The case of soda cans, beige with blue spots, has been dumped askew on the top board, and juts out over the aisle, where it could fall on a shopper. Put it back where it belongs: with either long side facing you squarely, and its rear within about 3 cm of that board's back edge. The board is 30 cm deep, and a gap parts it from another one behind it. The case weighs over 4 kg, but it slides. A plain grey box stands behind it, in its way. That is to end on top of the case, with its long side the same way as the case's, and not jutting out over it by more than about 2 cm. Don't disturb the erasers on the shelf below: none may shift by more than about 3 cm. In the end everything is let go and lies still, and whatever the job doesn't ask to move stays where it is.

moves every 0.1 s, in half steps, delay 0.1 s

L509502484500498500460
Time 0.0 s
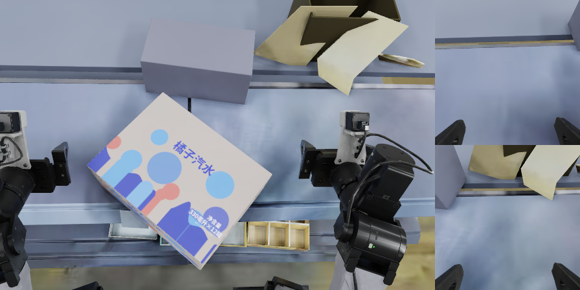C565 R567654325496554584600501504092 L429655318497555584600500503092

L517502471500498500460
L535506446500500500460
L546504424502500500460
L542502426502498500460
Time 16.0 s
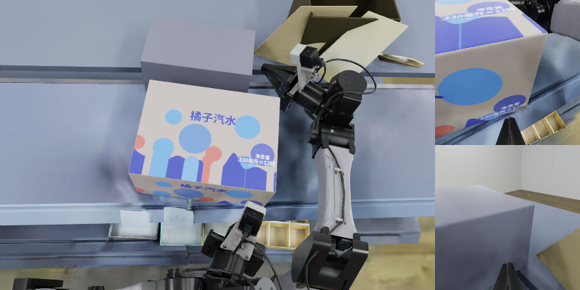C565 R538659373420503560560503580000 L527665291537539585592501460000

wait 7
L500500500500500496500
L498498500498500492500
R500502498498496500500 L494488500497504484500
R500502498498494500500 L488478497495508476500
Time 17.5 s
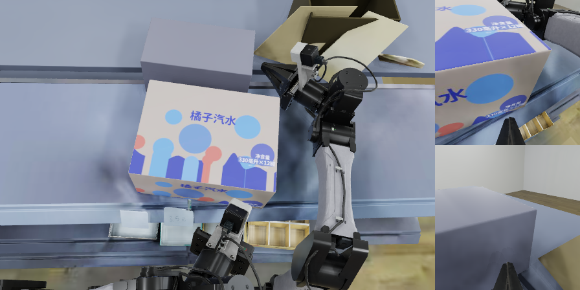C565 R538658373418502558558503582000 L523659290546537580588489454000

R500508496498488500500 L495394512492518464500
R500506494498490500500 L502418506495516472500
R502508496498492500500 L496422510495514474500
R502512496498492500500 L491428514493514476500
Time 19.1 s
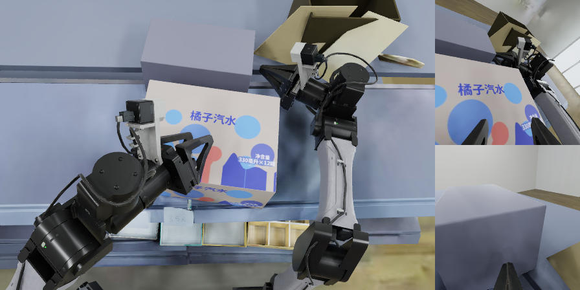C565 R537660372413503549549505587000 L503631315564525573569439461045

L485466561496512464500
L488474570496514466500
L492482576494518468500
L490486578494518470500
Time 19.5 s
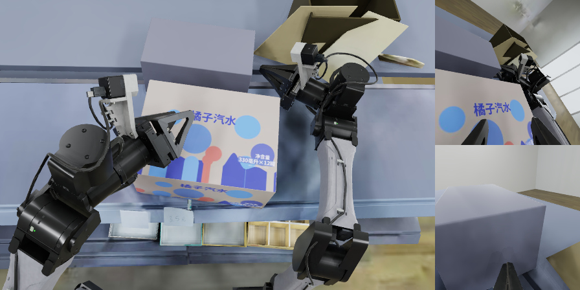C565 R537660372413503549549505587000 L495628325566520573560429464045

L486486575492518468500
L482482571494518468500
L481478567496518468500
L475480567498516468500
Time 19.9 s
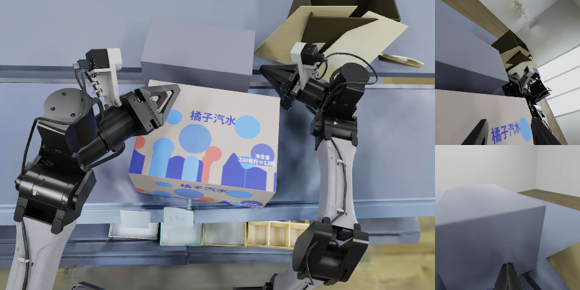C565 R537660372413503549549505587000 L489631337569518570551419470045

L471482567500514470500
L465484568500510470500
L462498570497508472500
L460510574495508472500
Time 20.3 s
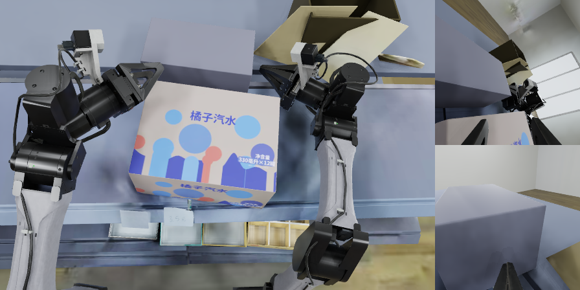C565 R537660372413503549549505587000 L482631347572513569540412474045

L456522576493506472500
L469516561497506478500
L471520561497508480500
L469520561497508478500
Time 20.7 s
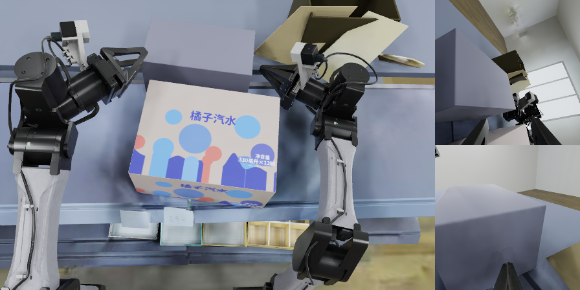C565 R537660372413503549549505587000 L475635357572509569531407480045

L458530570495506476500
L456548578489506475500
L462556578487508475500
L473544563491510480500
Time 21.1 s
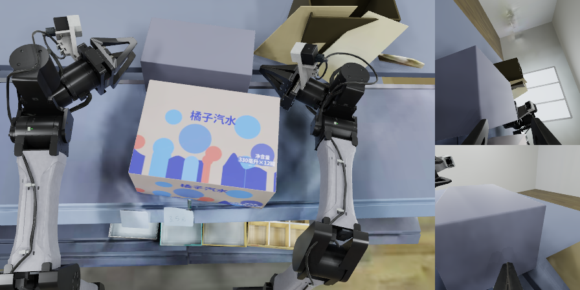C565 R537660372413503549549505587000 L469640366573506568521403486045

L485550555489510477500
L494550548489510477500
L496542538491508482500
L496546534489506483500
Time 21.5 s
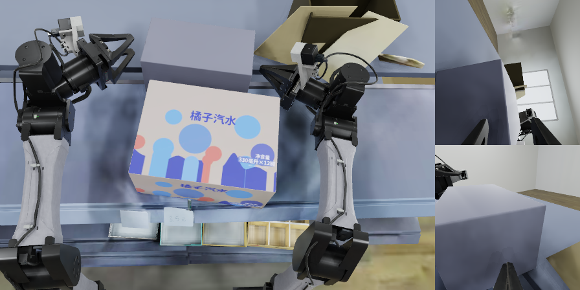C565 R537660372413503549549505587000 L467647374575504566511401494045

L499542528491504486500
L499544524491504488500
L501544524493504490500
L499542524493502490500
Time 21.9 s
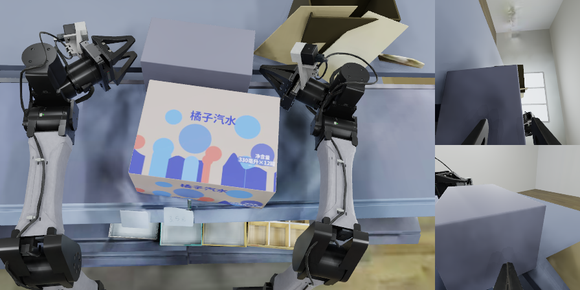C565 R537660372413503549549505587000 L467652376575504566506400500045

L499532522496502492500
L497530520496502492500
L499530520496502494500
L499534520496502494500
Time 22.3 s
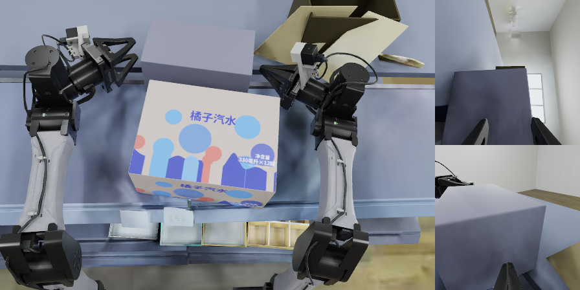C565 R537660372413503549549505587000 L467655377575504566503400503045

L501538520494502494500
L501538520494502494500
L501532518496502494500
L501526516
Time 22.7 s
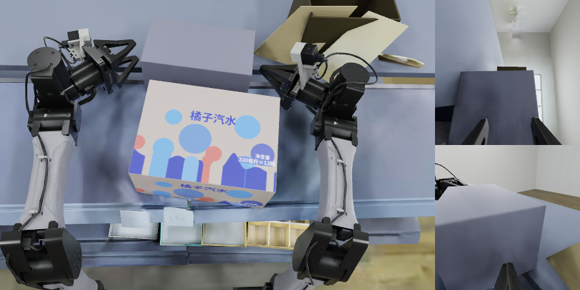C565 R537660372413503549549505587000 L467657378575505566501400506045

L501522516
L501520516
L501520514
L501520514
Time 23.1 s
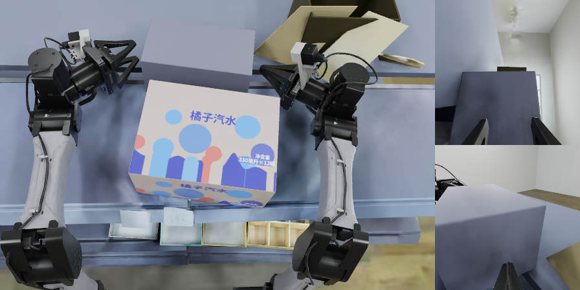C565 R537660372413503549549505587000 L467658378575504566500400506045

L501520512
L502510508
hold
L502492498
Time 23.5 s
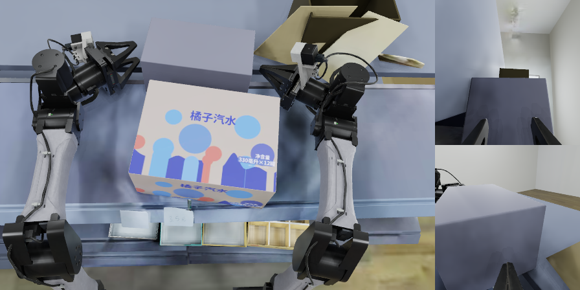C565 R537660372413503549549505587000 L467661380575504566499400507045

L502492496
L502496496
L502498496
hold
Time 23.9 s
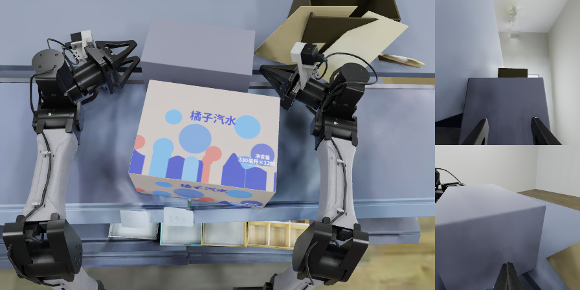C565 R537660372413503549549505587000 L467661380575503566499400506045

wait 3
R492500502 L508498498
R484498501 L514496499
R470496502 L528496495
R456496504500498500500 L536494496
R446494501502496500500 L545494490500500500500
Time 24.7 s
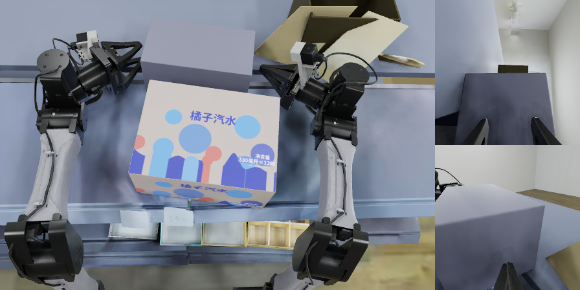C565 R536660373413503549550505587000 L471661379577503563499400506045

R442494497502494500500 L545492486500500500500
R446494489502488500500 L551490473502510500500
R435492477502480502500 L568486457502524500500
R431492469502474502500 L575484448502530500500
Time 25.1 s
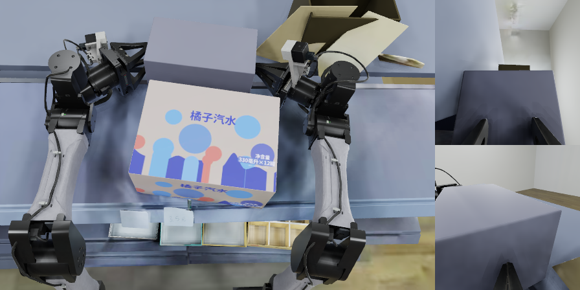C565 R533660374414504550551505586000 L474661380577503564499400506045

R428492462502472502500 L581482440502534500500
R428486462502472502500 L577474440504534500500
R430480462504472502500 L577468440504534500500
R430460462504472502500 L577448440504534500500
R430440460504472502500 L577428438506534500500
R430420456506472502500 L575404436508532500500
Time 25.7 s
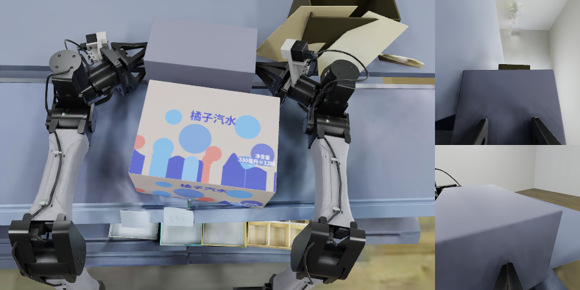C565 R533659374414504550550505586000 L475661380577504564499400507045

R428412452506472502500 L575386436512532501500
R428404450506472502500 L575378436512528501500
R428402450504472502500 L575378436510526501500
R431406446502472502500 L575382436508524500500
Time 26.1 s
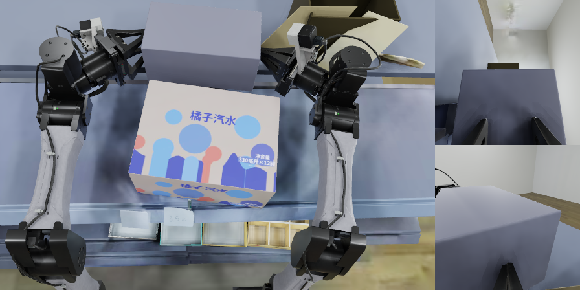C565 R533645374414501551551499586000 L475647378576502565499400503045

R431410444500472502500 L575390438508522500500
R431422436496472502500 L576404432504524500500
R433432431492470504500 L576414426502524500500
R438448411490472503500 L575430406500528502500
